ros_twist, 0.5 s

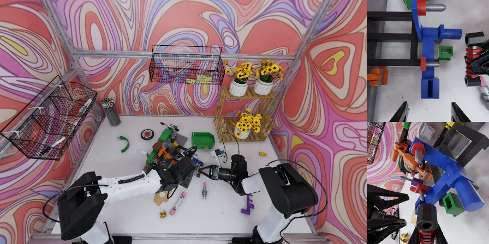R 296 -91 77, 27 94 -23, 41 -33 -85, 15. L 273 -7 92, 55 -28 -79, -47 -89 -1, 46. Camera -90 15 818, 70 -1 -72, 0 -100 2

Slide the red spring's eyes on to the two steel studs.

right_twist: {linear: {x: 0.022, y: 0.002, z: 0.003}, angular: {x: 0.18, y: 0.05, z: -0.12}}
right_gripper: {position: 0.000}
left_twist: {linear: {x: 0.000, y: -0.001, z: 0.001}, angular: {x: 0.00, y: 0.00, z: 0.00}}
left_gripper: {position: 0.048}
